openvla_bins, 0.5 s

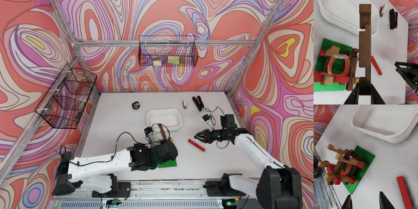R 235 182 799, -77 18 61, 61 -8 79, 34. L 42 196 693, 34 -11 94, 77 -54 -34, 15. Camera 885, 0 -64 -77

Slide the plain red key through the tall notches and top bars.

158 153 138 158 144 100 99 130 140 131 121 104 161 0
